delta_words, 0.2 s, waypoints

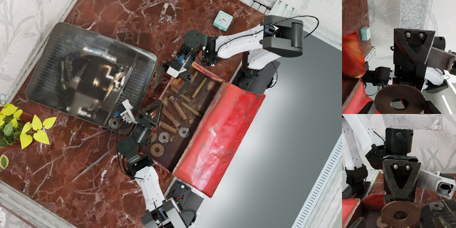R -21 1060 191, -51 0 -86, -86 0 51, 74. L -44 1077 153, 51 3 86, -4 -100 6, 51. Camera 1292, 0 99 11, 100 0 0

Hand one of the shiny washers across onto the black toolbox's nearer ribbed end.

R right 0 L up 12 tipaway 3 tipleft 2 close 11
